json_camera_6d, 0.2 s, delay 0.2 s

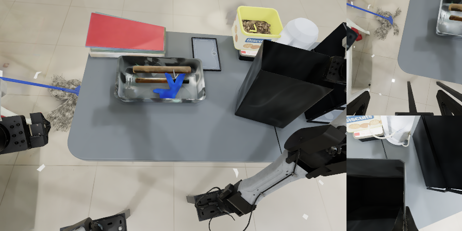R 505 -132 582, 16 -9 98, 96 25 -13, 3. L -337 31 399, -20 -8 98, 97 -14 19, 94. Camera 724, 9 -41 -91
{"right": {"position": [0.505, -0.132, 0.582], "rotation": [0.230, -0.965, -0.127, 0.960, 0.246, -0.133], "gripper": 0.003}, "left": {"position": [-0.337, 0.031, 0.399], "rotation": [-0.125, -0.986, -0.112, 0.971, -0.145, 0.189], "gripper": 0.094}}

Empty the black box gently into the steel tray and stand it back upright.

{"right": {"position": [0.501, -0.122, 0.595], "rotation": [0.246, -0.966, -0.075, 0.962, 0.253, -0.106], "gripper": 0.000}, "left": {"position": [-0.336, 0.031, 0.399], "rotation": [-0.126, -0.986, -0.112, 0.971, -0.145, 0.189], "gripper": 0.095}}
